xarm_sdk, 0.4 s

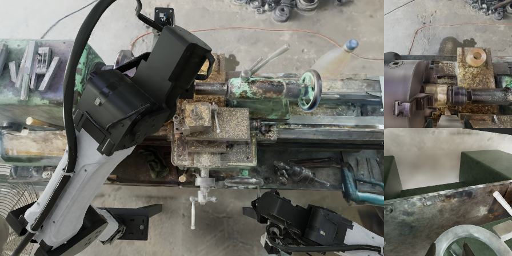R 78 -142 967, 15 31 -94, -1 95 32, 22. L 354 111 1301, 72 0 -69, -1 -100 -1, 24. Camera 102 52 1722, 28 2 -96, 2 -100 -2
right.set_servo_cartesian([78.2, -142.1, 967.3, 161.3, 8.6, 177.7])
right.set_gripper_position(200)
left.set_servo_cartesian([353.9, 111.0, 1300.6, -178.9, -46.1, -1.2])
left.set_gripper_position(218)

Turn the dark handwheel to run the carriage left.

right.set_servo_cartesian([81.5, -130.0, 989.6, 151.4, 8.3, 175.4])
right.set_gripper_position(186)
left.set_gripper_position(0)
